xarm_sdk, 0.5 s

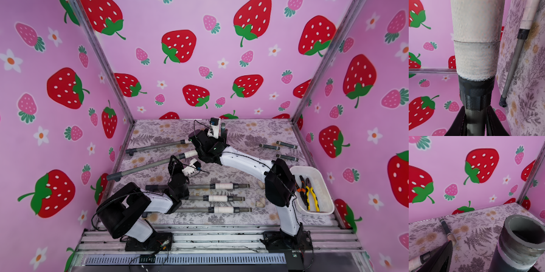R 437 -23 253, 89 -42 -18, -41 -91 9, 62. L 328 208 167, 95 32 -3, -3 -3 -100, 22. Camera -133 45 894, 64 1 -77, -1 -100 -2
right.set_servo_cartesian([436.9, -23.2, 253.4, 153.7, -78.1, 1.2])
right.set_gripper_position(570)
left.set_servo_cartesian([327.7, 208.0, 166.7, -92.0, -1.2, -71.4])
left.set_gripper_position(197)

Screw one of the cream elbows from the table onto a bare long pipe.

right.set_servo_cartesian([429.7, -22.8, 241.4, 142.8, -76.2, 10.9])
right.set_gripper_position(584)
left.set_servo_cartesian([326.5, 212.6, 157.8, -93.4, 1.0, -70.4])
left.set_gripper_position(0)
